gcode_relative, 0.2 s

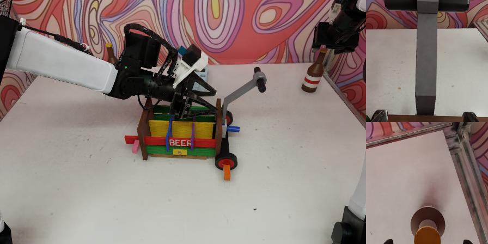R 560 -455 151, 56 -16 -81, -27 -96 0, 55. L 319 -88 151, -9 -96 -27, -100 9 1, 65. Camera -127 -34 495, 74 2 -68, 0 -100 -3

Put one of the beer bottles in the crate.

T1 G91 G1 X3.3 Y-1.0 Z-4.0 A0.0 B0.0 C0.0 S56.4
T2 G91 G1 X0.0 Y0.0 Z0.0 A0.0 B0.0 C0.0 S66.4
